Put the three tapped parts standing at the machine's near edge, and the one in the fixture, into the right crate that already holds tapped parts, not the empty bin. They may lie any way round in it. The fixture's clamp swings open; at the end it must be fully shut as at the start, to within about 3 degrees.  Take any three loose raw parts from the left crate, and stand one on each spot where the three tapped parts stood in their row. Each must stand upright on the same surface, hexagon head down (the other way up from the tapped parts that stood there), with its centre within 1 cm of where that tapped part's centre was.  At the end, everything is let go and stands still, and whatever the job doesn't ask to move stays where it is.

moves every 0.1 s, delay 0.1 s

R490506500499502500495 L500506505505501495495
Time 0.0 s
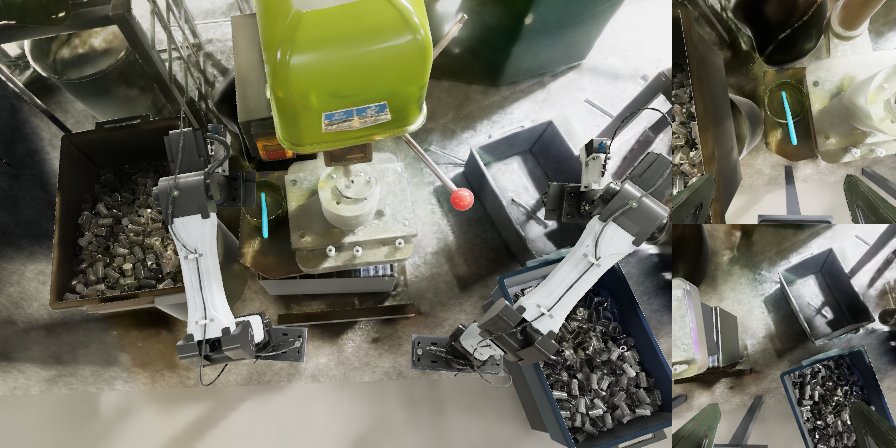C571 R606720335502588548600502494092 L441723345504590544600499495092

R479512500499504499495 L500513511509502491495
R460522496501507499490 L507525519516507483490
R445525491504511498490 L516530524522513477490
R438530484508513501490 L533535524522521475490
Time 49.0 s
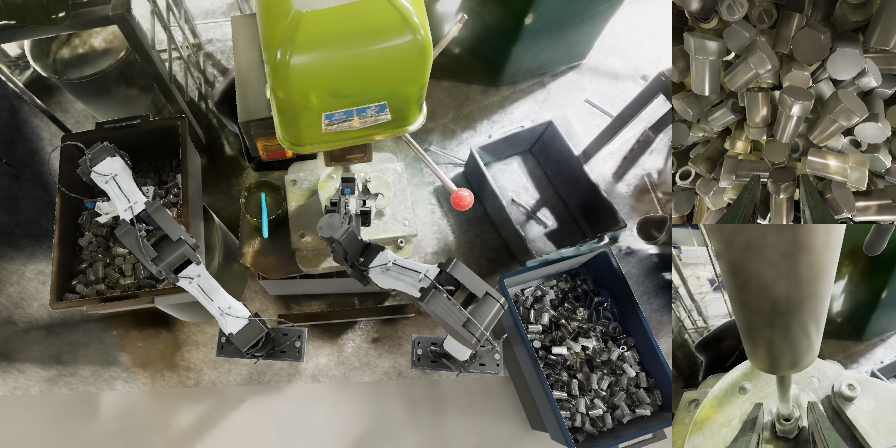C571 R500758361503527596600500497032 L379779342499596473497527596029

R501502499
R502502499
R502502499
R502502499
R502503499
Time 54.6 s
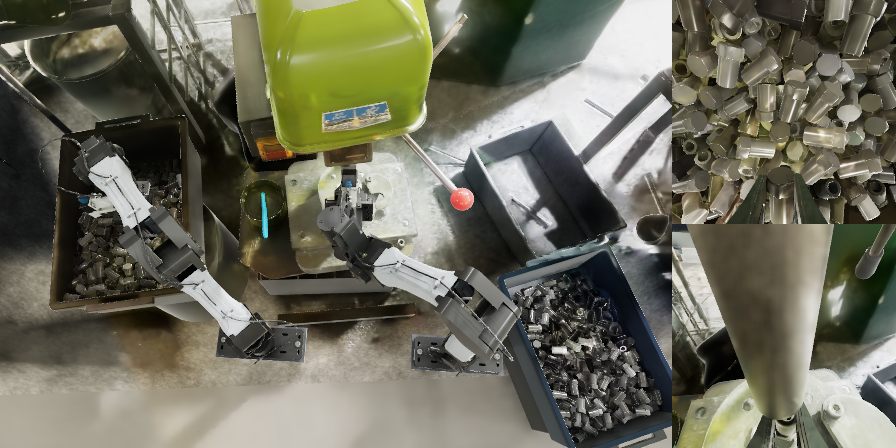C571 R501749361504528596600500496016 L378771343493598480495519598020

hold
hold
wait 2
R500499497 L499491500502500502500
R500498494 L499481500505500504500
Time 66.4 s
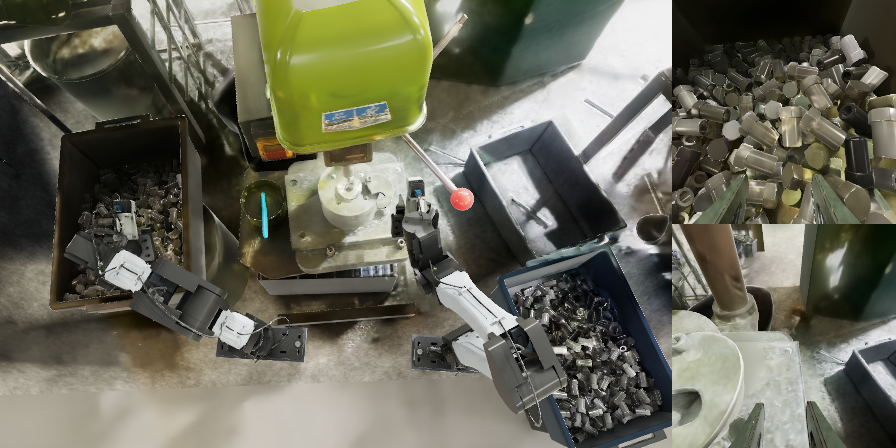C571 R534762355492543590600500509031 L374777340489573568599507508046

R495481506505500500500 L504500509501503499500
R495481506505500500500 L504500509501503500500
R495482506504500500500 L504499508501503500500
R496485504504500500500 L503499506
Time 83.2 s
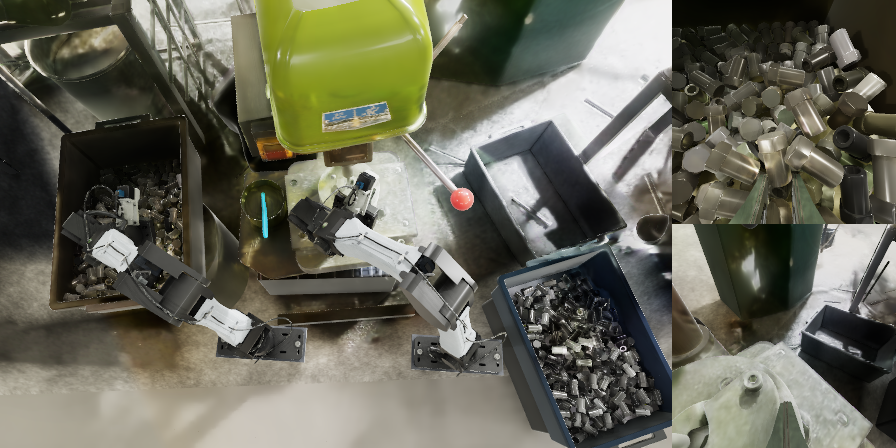C571 R515758356553540575583496444000 L376781346503581559600495501018

R495501504 L498506509502503500500
R495501504 L499506508
R495501505 L499506508
R495501504 L499506506
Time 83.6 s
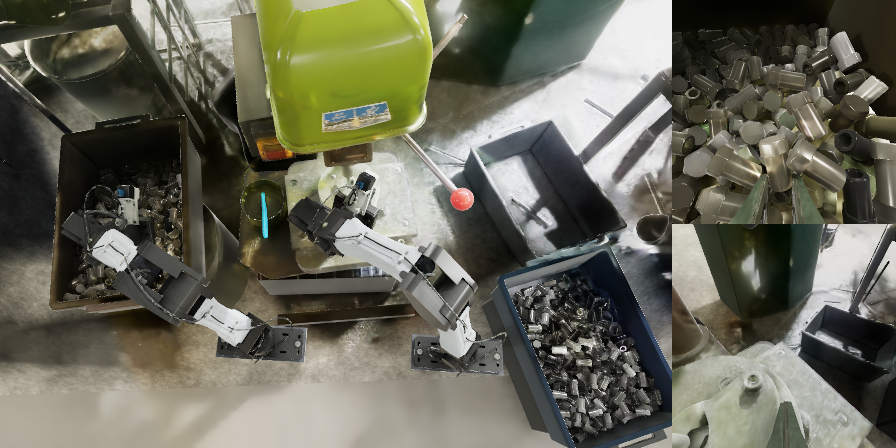C571 R515758356553540575583496444000 L376781347503580560600495501018

R495501504 L499506506
R495501504 L499506507
R495501504 L499506506
R495501504 L499506506
R495501504 L500506507
R495501504 L499506507
R495501504 L499506507
R495501504 L500506506
R495501504 L499506506
R495501504 L500504505500500500500
R495501504 L500503503500499502500
R495501504 L500503503499498502500
R495501505 L500504503498498503500
R495501504 L500506505496497502500
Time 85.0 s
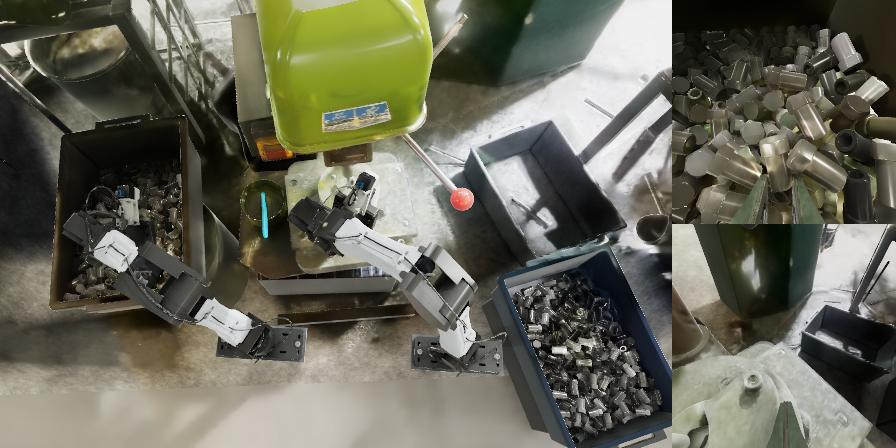C571 R515758356553540575583496444000 L376781347502580560600497502018

R495501504 L500508506495497501500
R495501505 L500509507496498501500
R495501504 L500510508497499501500
R495501504 L501510508
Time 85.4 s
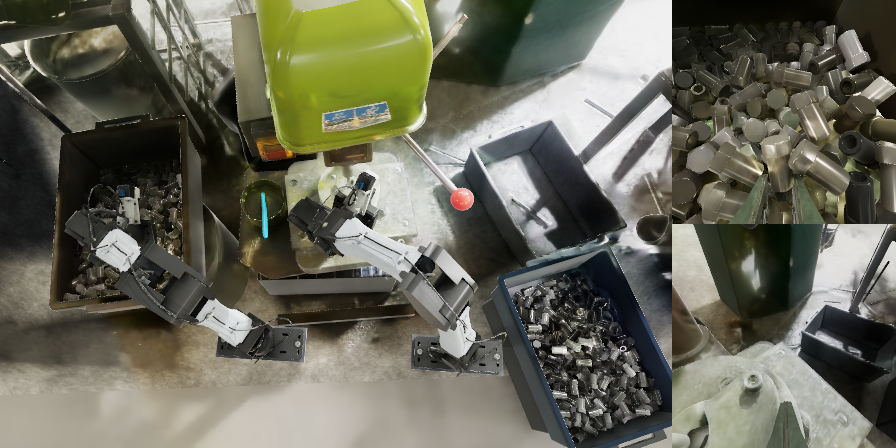C571 R515758356553540575583496444000 L375782347499581558600498505018

R495501504 L501509508
R495501504 L501510508
R495501504 L501510509
R495501504 L501510508
R495501504 L501509508
R495501504 L501510508
R495501504 L501510508
R495501504 L501510508
R495501504 L501510509
R495501504 L501510508
R495501504 L501510508
R495501504 L501510508
R495501504 L501510508498500500495
R495501504 L501510508499500500495
R495501504 L501509508499500500495
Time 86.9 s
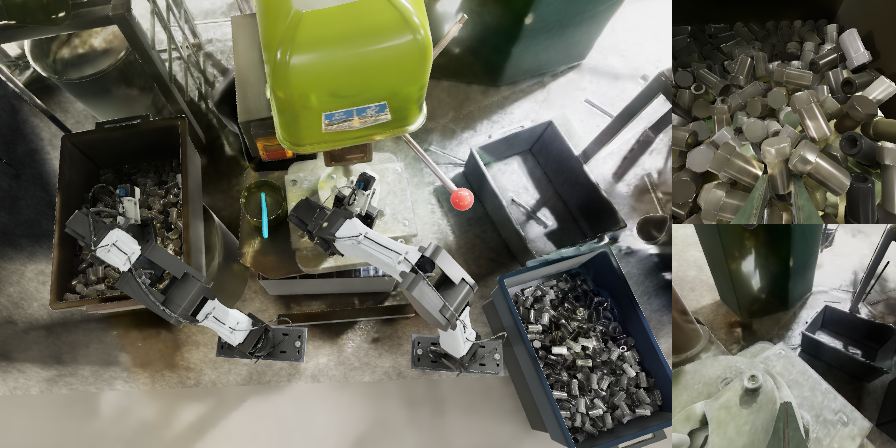C571 R515758356553540575583496444000 L375782347499582558600498505017

R495501504 L501509508499501500495
R495501504 L501509508499501500495
R495501504 L501509509499501500509
R495501504 L501509509
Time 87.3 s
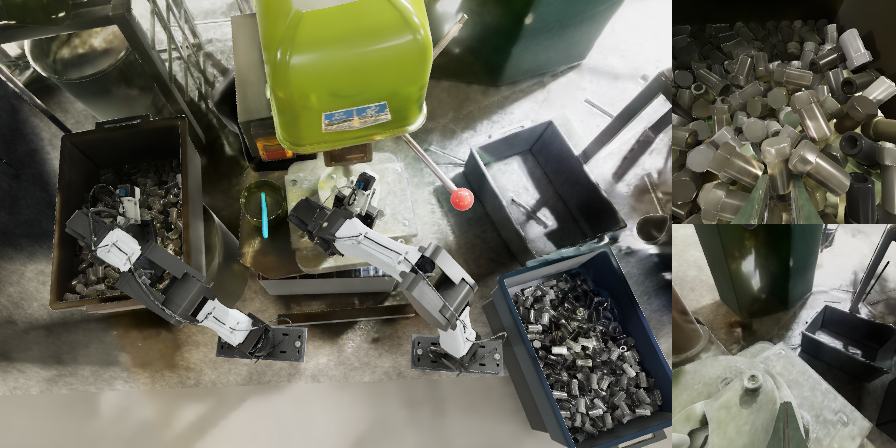C571 R515758356553540575583496444000 L375782347499582558600498505017

R495501504 L501509508
R495501505 L501509508
R495501505 L501509508
R495501504 L501509508
R495501504 L501509508
R495501504 L501509509
R495501504 L501509509
R495501504 L501509508
R495501504 L501509508
R495501504 L501509508
R495501504 L501509509
R499499499 L500507506499501500505
R504496494 L500505504
R516493484501500502500 L500503503
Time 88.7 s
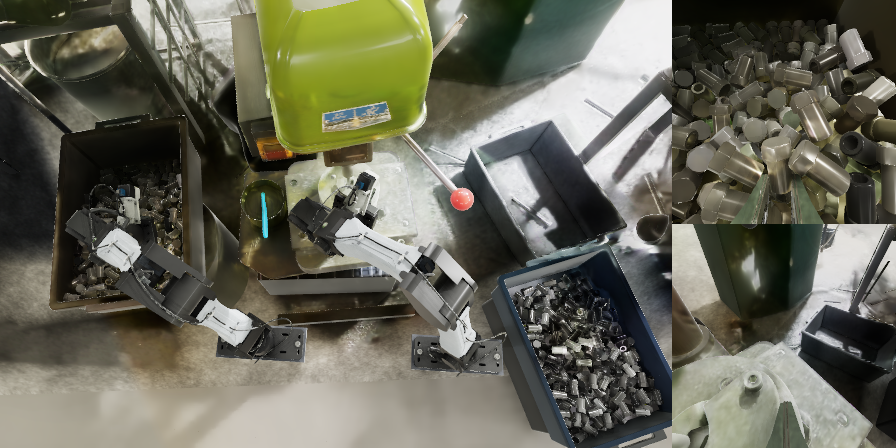C571 R515758356553540575583497444000 L375782347499582558600498505017

R527489474 L499501502500500500500
R550493466493499505500 L498499501
R566502465485498509500 L497496500
R575514464480495510500 L496494498
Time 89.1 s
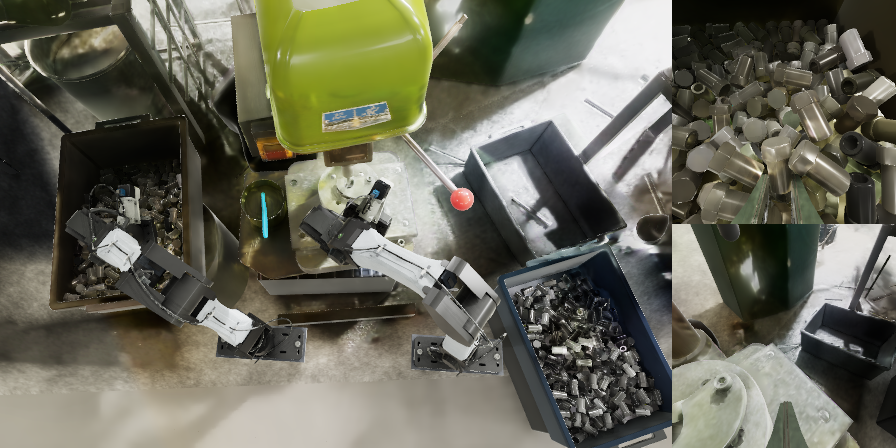C571 R525753348548544576583505444000 L375782347499582558600498505017

R579522464478492509500 L495492497
R574530460480487506500 L494488495
R569534458482485505500 L492485493
R564533458485486501500 L491483492
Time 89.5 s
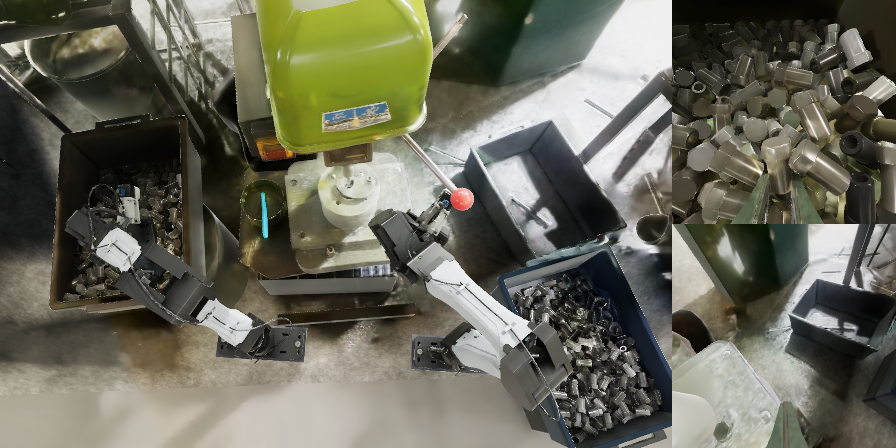C571 R550754339540557572582514444000 L375781346499582557600498506017

R560532460488488499500 L491480491
R500500500500500500500 L500500500500500500500
R500500500 L500500500
R500502501
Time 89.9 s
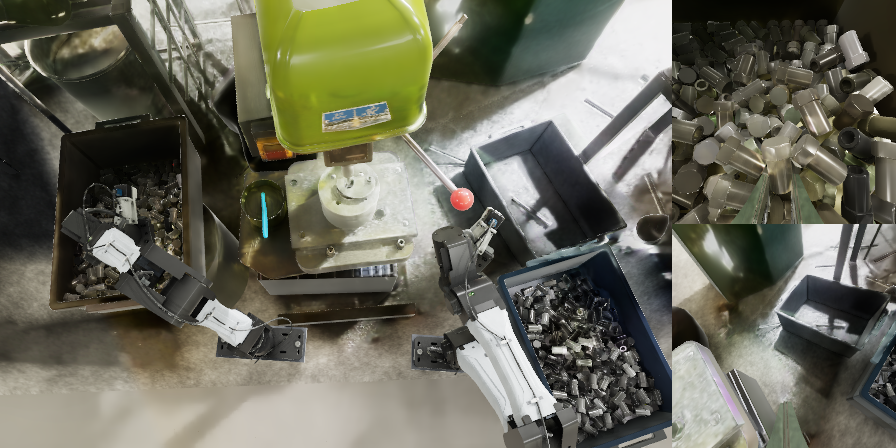C571 R562755334534560573584515449000 L375781346500582557600496506017

R518505490500505500500
R508513493496502499500 L499499499
R505518494494501498500 L499499499
R505518494494501498500 L499499499
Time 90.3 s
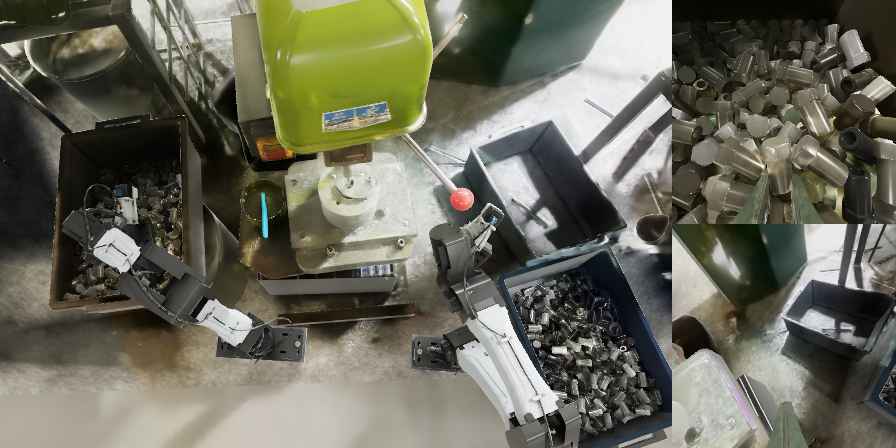C571 R565751333535556575582521446000 L375781346500582557600496506017

R505517494494501498500 L499499499
R504515494495500498500 L499498499
R502511496496500499500 L499499499
R501506498
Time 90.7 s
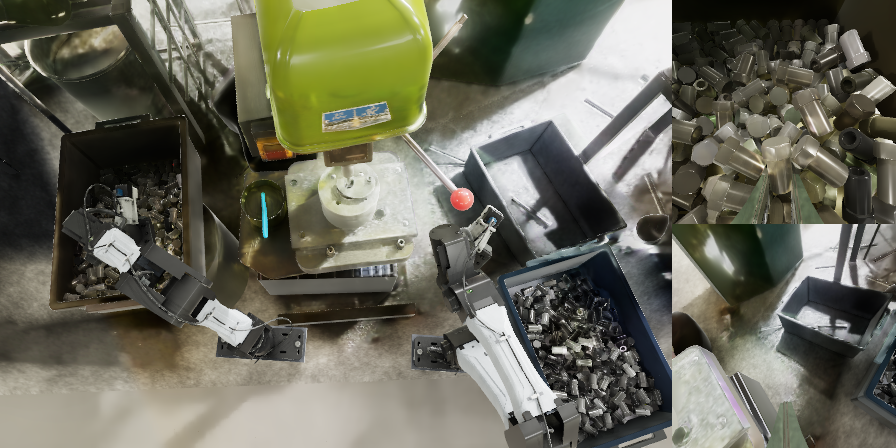C571 R566755332537559572581517444000 L375781346500582557600496506017

R500503499
R499502499
hold
hold
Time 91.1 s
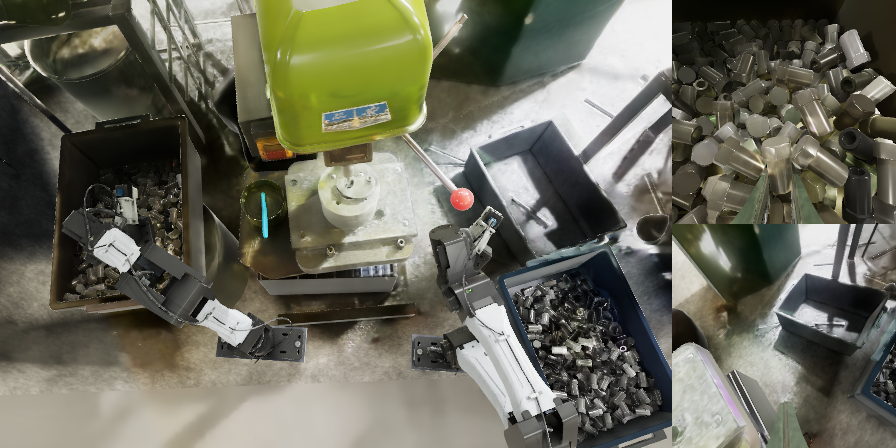C571 R566755331537560571581516444000 L375781346500582557600496506017

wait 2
R508503496497499499500 L499496498
R517505492494498498500 L498494497
R526508485491497498500 L497492496
R529507482490494498500 L496490495
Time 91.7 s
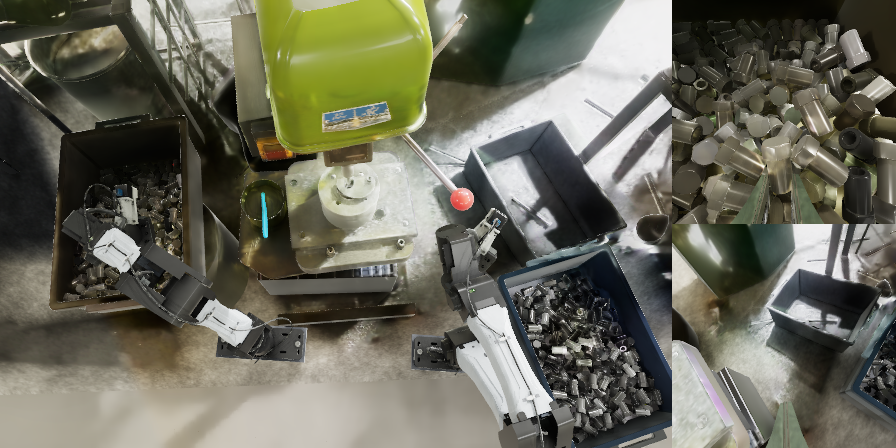C571 R571757329539563567580512442000 L375780346500582557600496506017

R522506484491492498500 L496489495
R522500487490493499500 L495488494
R524495488488494500500 L494486493
R520489493492495501500 L494486492
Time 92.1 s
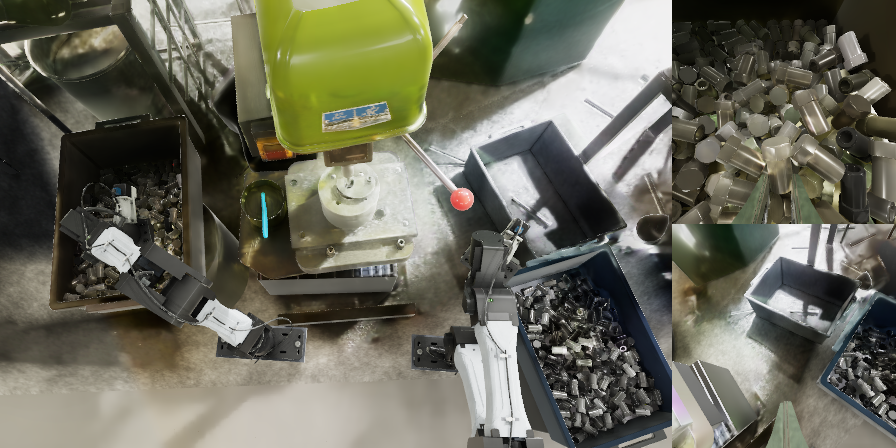C571 R584761320541572555579503438000 L375779345501583556600495506017

R521478498495495502500 L493486492
R523475499496496502500 L492485492
R524475499496497502500 L492485492
R513478504499495501500 L491484497503500503500
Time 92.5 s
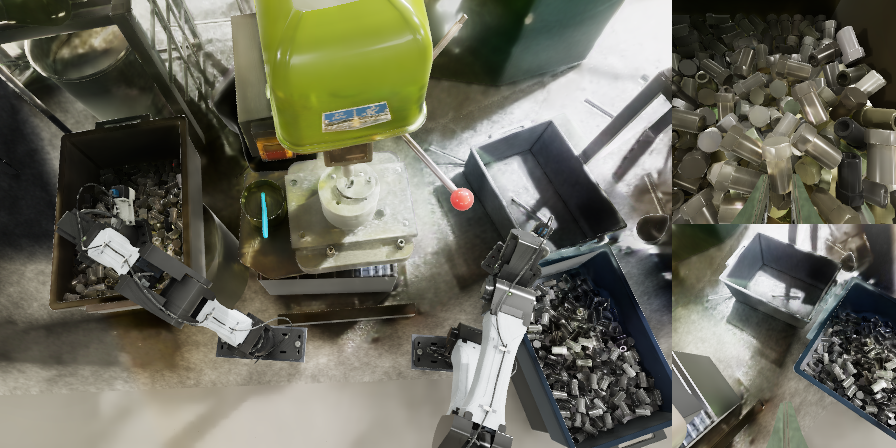C571 R592759317540579547577499436000 L375778343502584555600493506017

R511480504501495501500 L491484499503500504500
R512481502502497501500 L491485499503500504500
R514480501502498501500 L491486499503500504500
R511481502502498500500 L491486499503500504500
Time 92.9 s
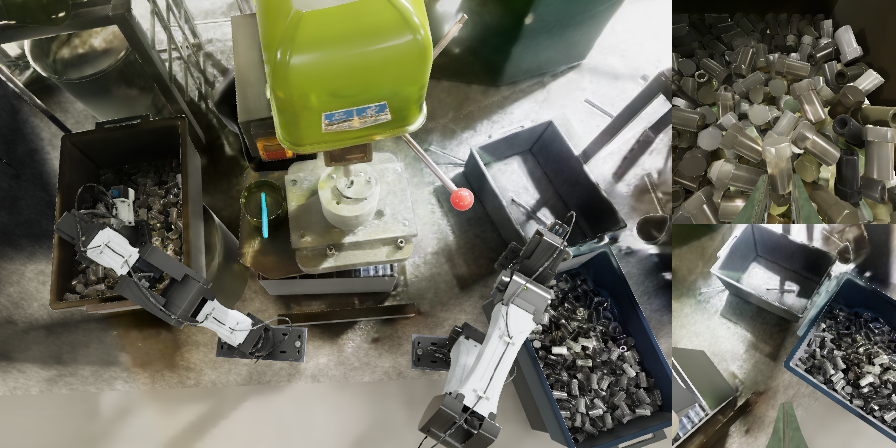C571 R597757315538582543577498436000 L375778343503584554600493506017

R509482504502497500500 L491486499503499504500
R508482504503498499500 L491487499503499504500
R509482504503498499500 L492488500502499504500
R509482503503499499500 L491491502502499504500
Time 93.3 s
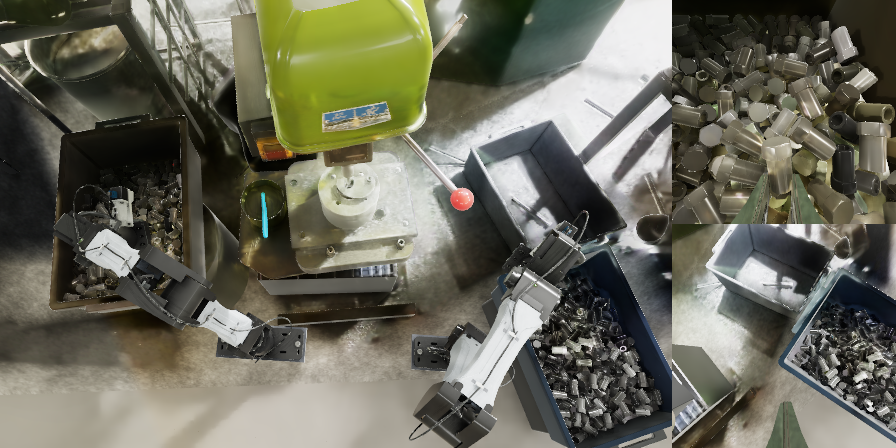C571 R599756313536584541577498436000 L376777342504583555600492505017

R510483503503499499500 L489494501501499504500
R508483504504499499500 L489495501500498504500
R505484505504498499500 L490496501500499504500
R503484506504498498500 L492498500499498503500
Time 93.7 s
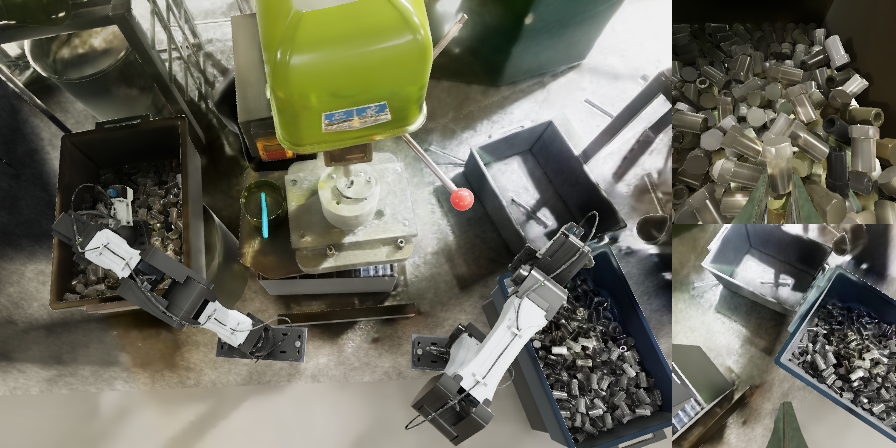C571 R601756312535585540577499436000 L375775343504582557600493504017

R503484507504498498500 L495500498
R503484507504499498500 L497501498
R503484506504499498500 L498501498
R502488505504500498500
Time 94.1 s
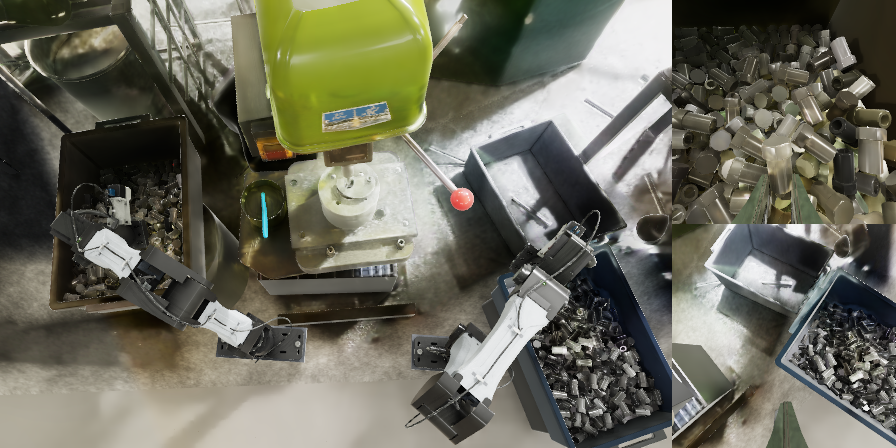C571 R602754313535584541578499437000 L374775343502583556600495505017

R501494502
R501497501
R501497501
R501497501
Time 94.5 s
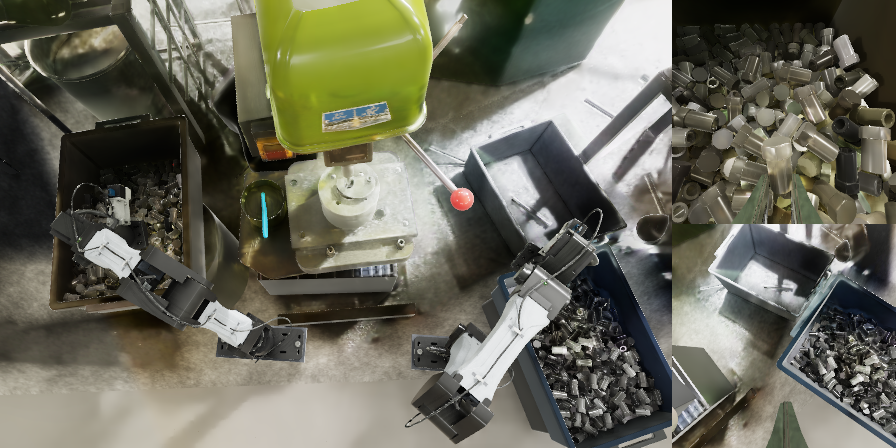C571 R602753313535584542578500437000 L374775343501583556600495505017

R501498501
hold
hold
hold
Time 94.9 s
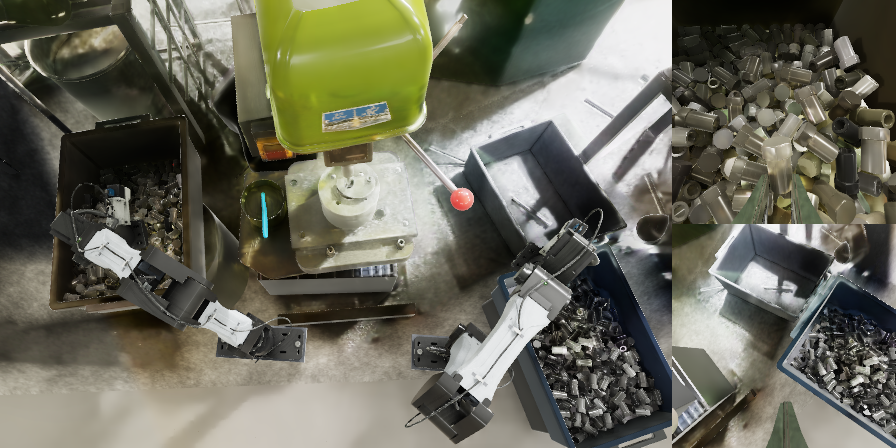C571 R602753314535583543578500437000 L374775343501583556600495506017

hold
L500491500502500502500
L500482500503500505500
L510462502503505515500
L521449503502509524500
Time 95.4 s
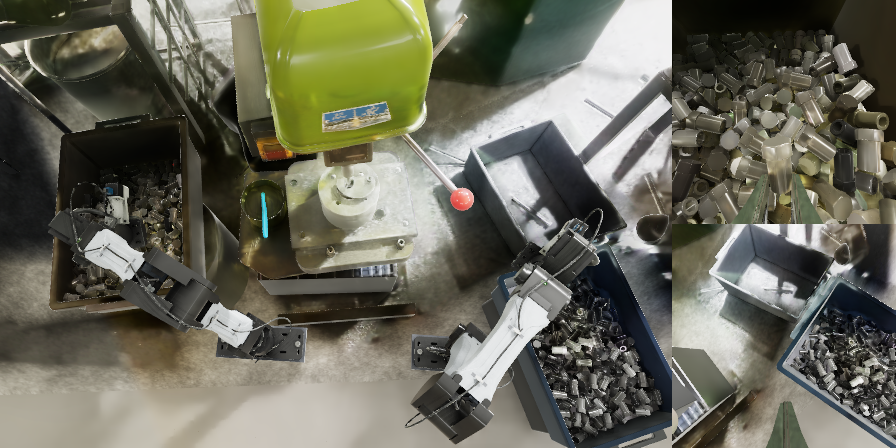C571 R602752314535583543578500437000 L373768343495581559600501506017

L543450504497517533500
L559460506492523539500
L567478501487525541500
L566490495485525543500
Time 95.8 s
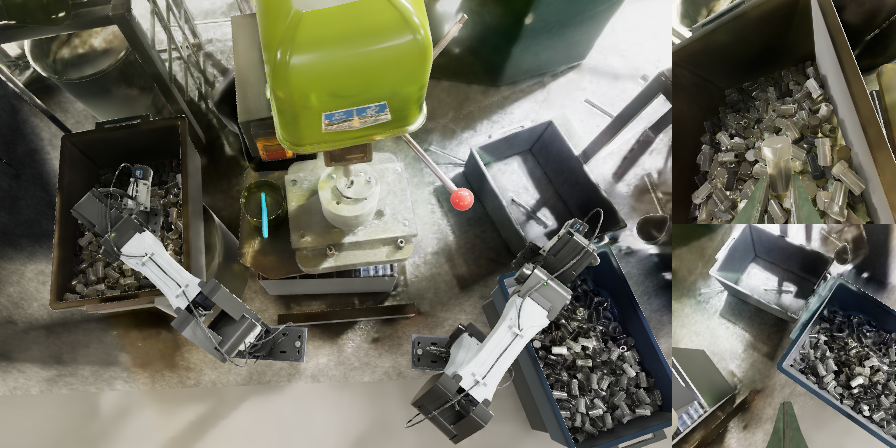C571 R602752314535583543578500437000 L389749347479575563593536488017

L565504489484525543500
L564512486484526544500
L560524485484527543500
L556531485484527543500
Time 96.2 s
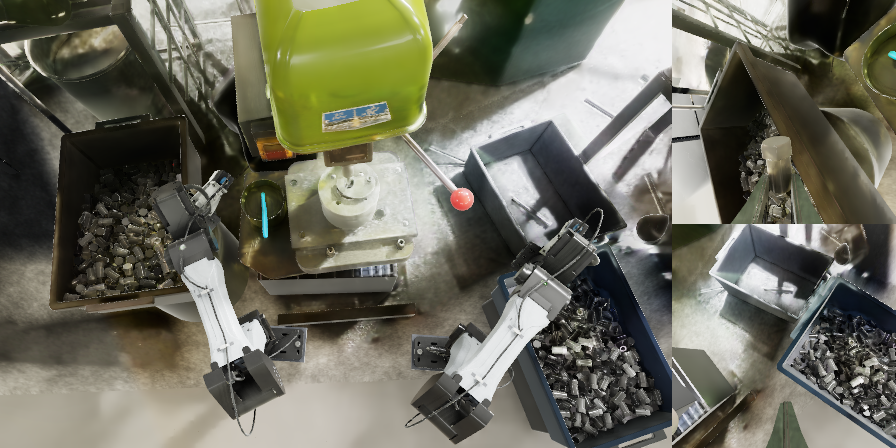C571 R602752314535583543578500437000 L420746346470566568553571454017

L552538486484526542500
L549540487485526542500
L548539488487526543500
L548536488489527544500
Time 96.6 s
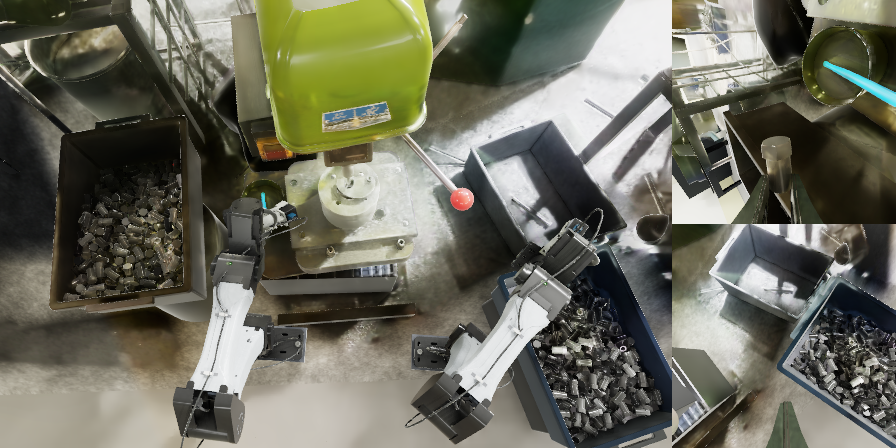C571 R602752314535583543578500437000 L445756344473563573502576435017

L549532487493528546500
L549529486496528547500
L550525483500528547500
L552520482504528547500
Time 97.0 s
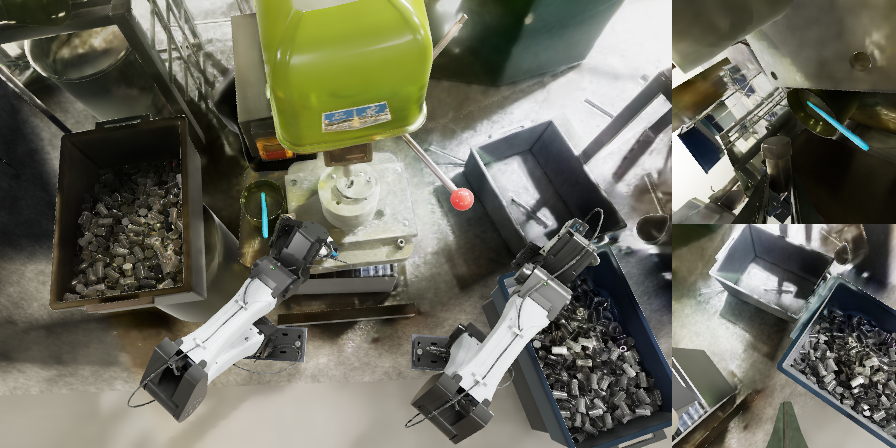C571 R602752314535583543578500437000 L466764340479558579454566440016

L554516479509527545500
L555514476512527545500
L555514473515525542500
L558512472518524539500
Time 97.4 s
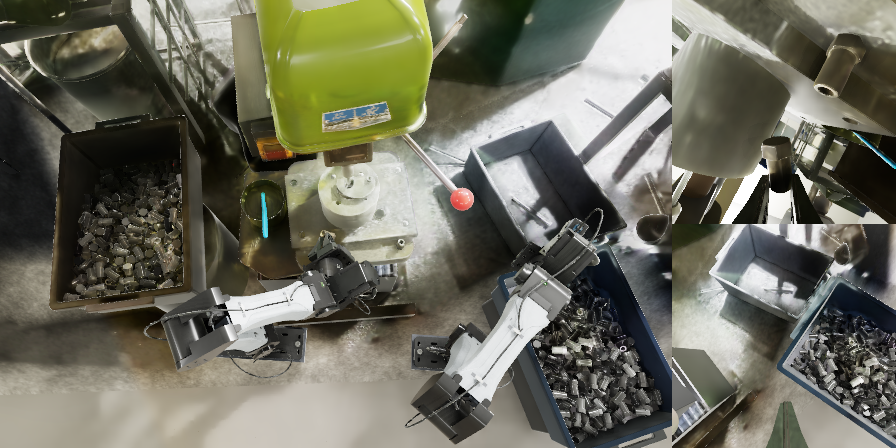C571 R602752314535583543578500437000 L489772332490547588414540468016

L545517483515516534500
L529524494512509532500
L511523503509502526500
L503519505507500520500
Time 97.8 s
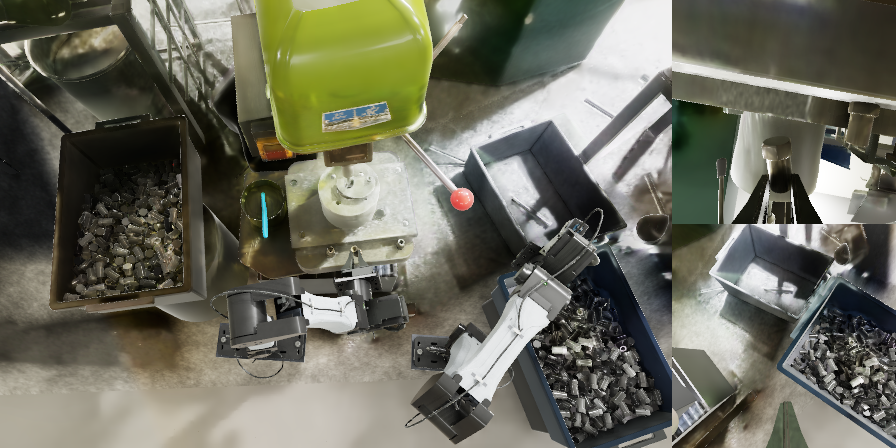C571 R602752314535583543578500437000 L504782326493537593401509489016

L500508503506500513500
L499502503505500509500
L498498502505500507500
L498498502505500507500
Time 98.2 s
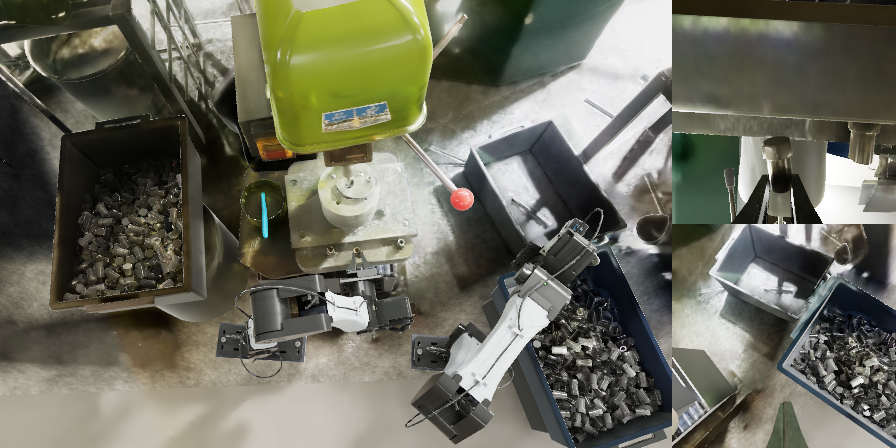C571 R602752314535583543578500437000 L505784327491536593401504489016

L498499501505500507500
L497499501505500507500
L497499501504500506500
L498499501503500504500
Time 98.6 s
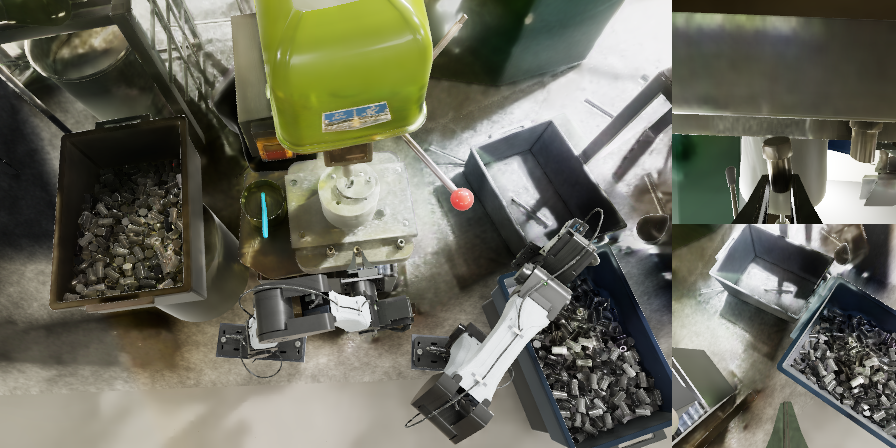C571 R602752314535583543578500437000 L505784327489533594401501489016

L499499500502501502500
hold
hold
L499502499
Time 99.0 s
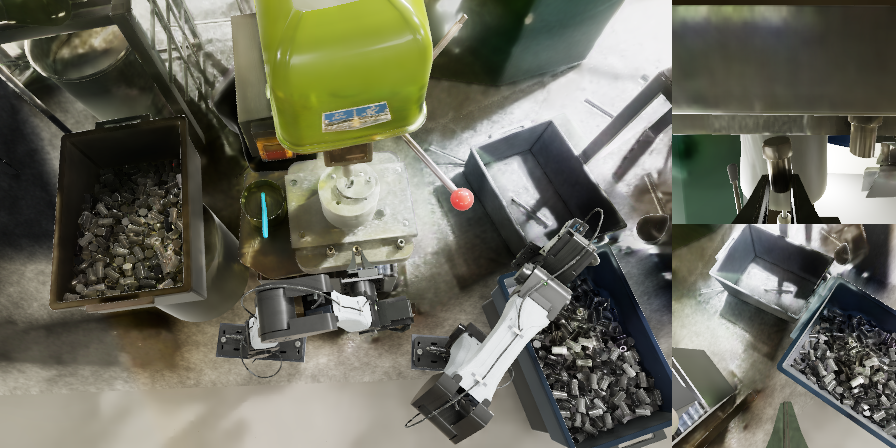C571 R602752314535583543578500437000 L505784327489530595401499489016

L499502499
L498502499
L497502499
L497502500
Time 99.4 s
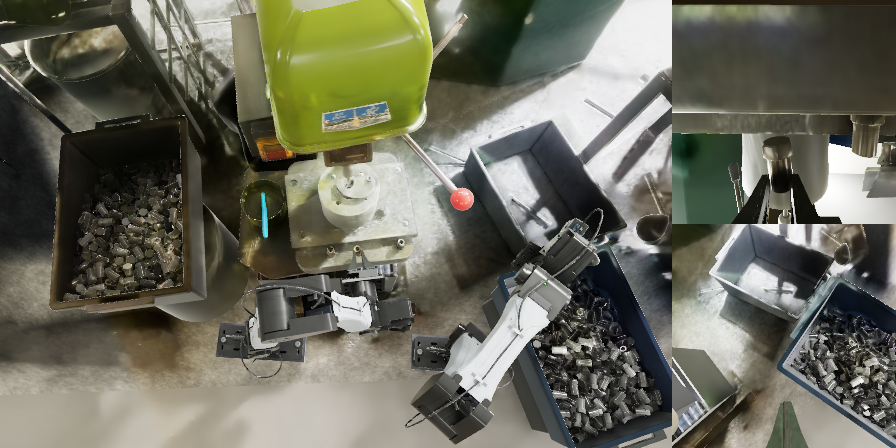C571 R602752314535583543578500437000 L505784327490530595401499489016

L498501500
hold
hold
hold
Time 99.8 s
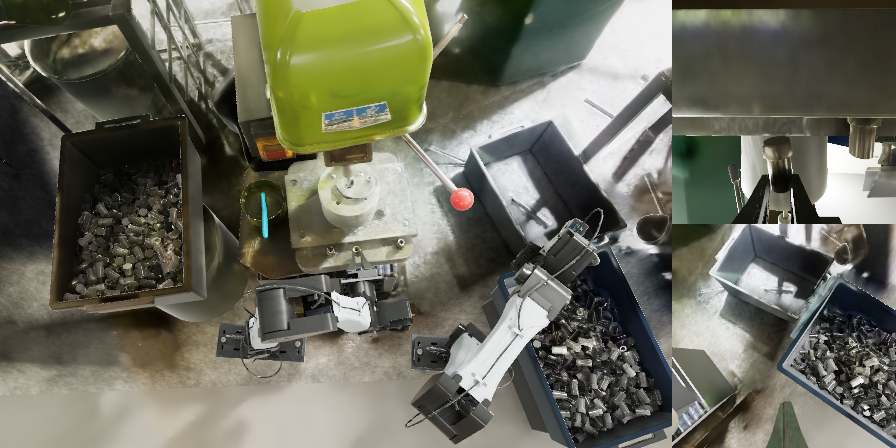C571 R602752314535583543578500437000 L504784327490530595401498490016

L501504501499499502500
L502506502499499503500
L504509502499499504500
L507508503499500503500
L508507503499500502500
L507507502499500503500
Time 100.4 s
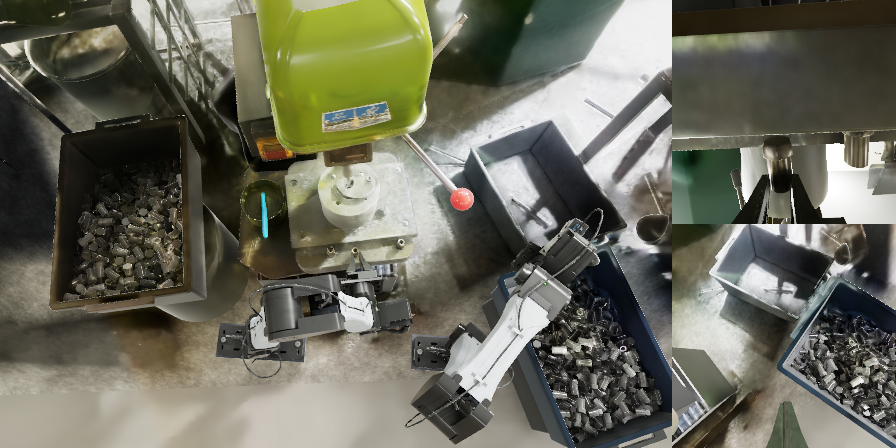C571 R602752314535583543578500437000 L504787327488531594401493490016

L507506502
L507504502
L506502502
L506501502
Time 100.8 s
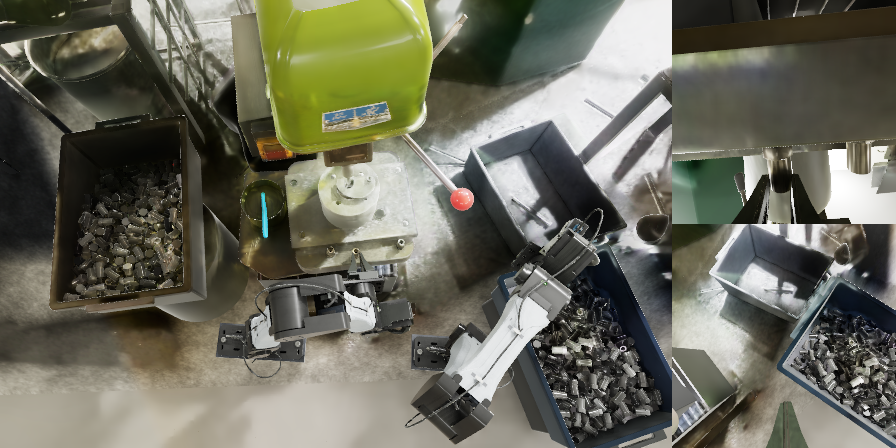C571 R602752314535583543578500437000 L504788327488531594401490490016

L506501502
L506501502
L504501502
L502500501
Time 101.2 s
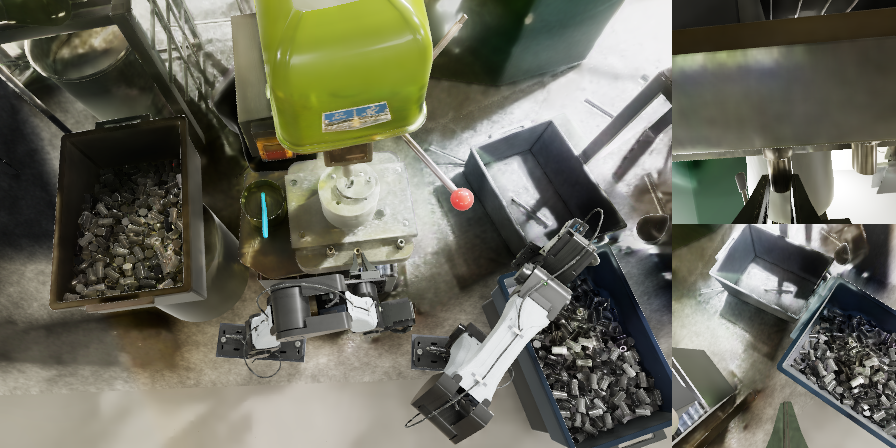C571 R602752314535583543578500437000 L506788327488531594401491490016

hold
hold
hold
hold
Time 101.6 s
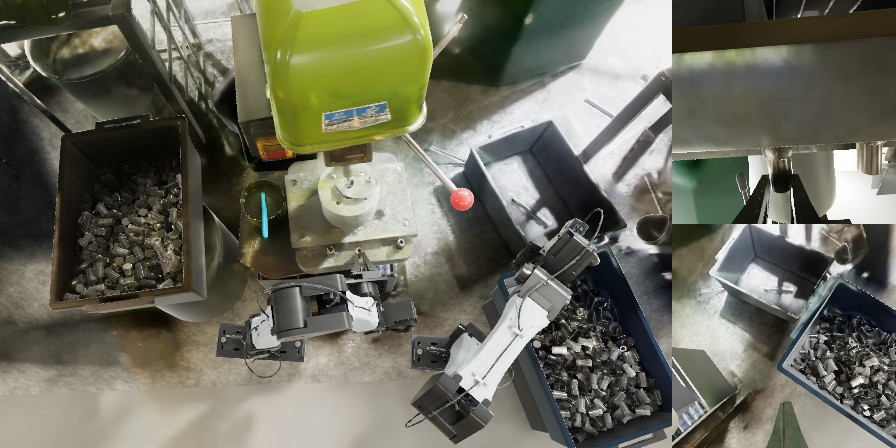C571 R602752314535583543578500437000 L506789327488531594401491490016

hold
hold
hold
L500500500500500500528
L500500500500500500528
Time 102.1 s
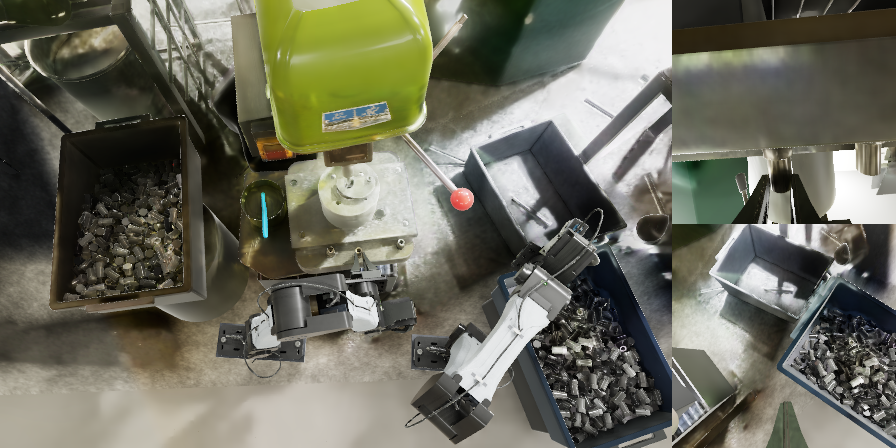C571 R602752314535583543578500437000 L506788327488531594401491490027

L499500500500500500515
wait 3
L500497500500500498500
L500494500500500497500
L500487500501500495500
L500481499501500492500
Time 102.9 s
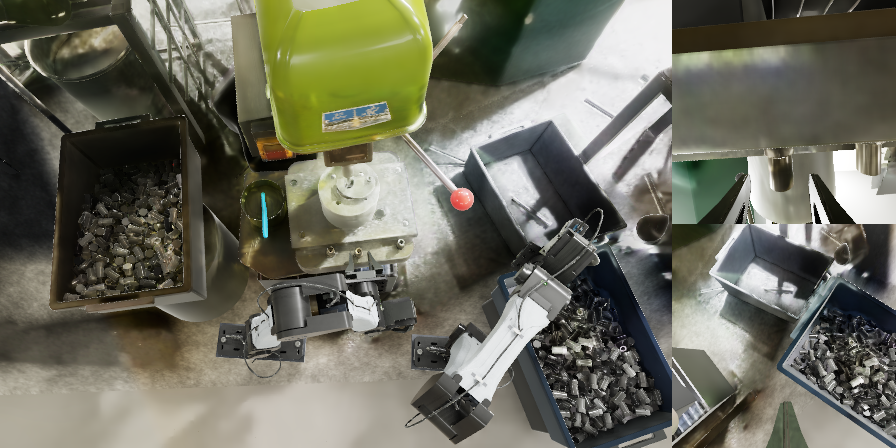C571 R602752314535583543578500437000 L506788328488531594401492490043

L500473497502501489500
L499470495502502487500
L497465490502504484500
L497460486502506482500
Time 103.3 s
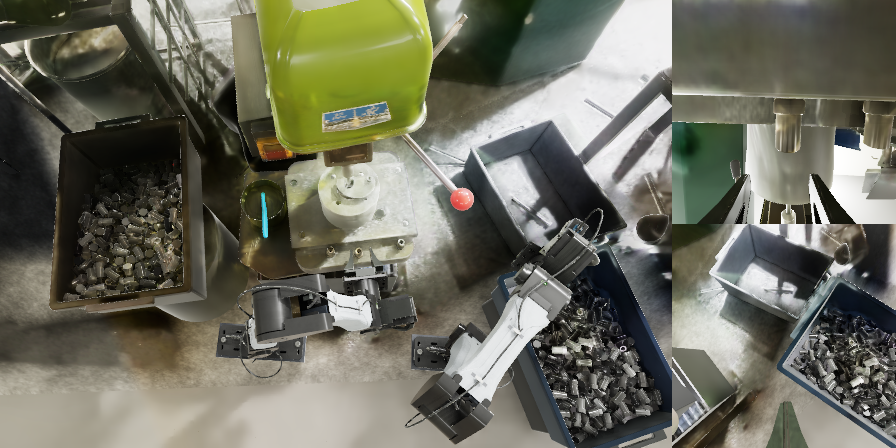C571 R602752314535583543578500437000 L507780328491530595401503490043

L480459497502498472500
L461461511501490465500
L443470524499481459500
L435477530499476457500
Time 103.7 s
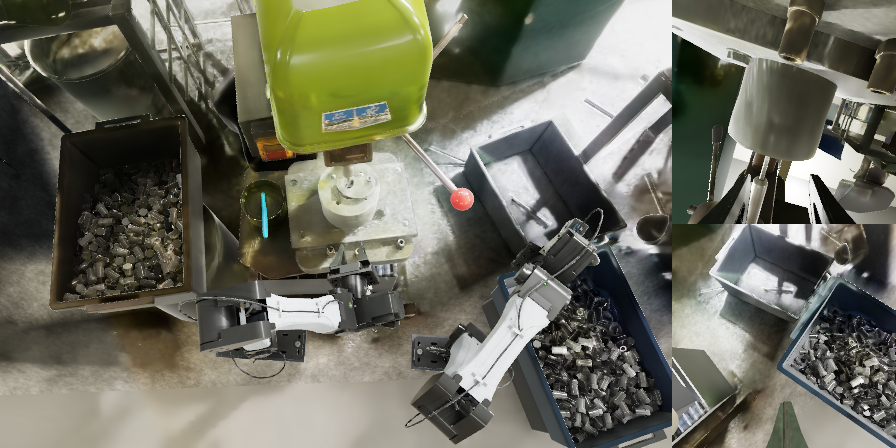C571 R602752314535583543578500437000 L496764330494529596410539482043

L434481529500477454500
L436480527501478452500
L437479524504480452500
L440480523506481452500
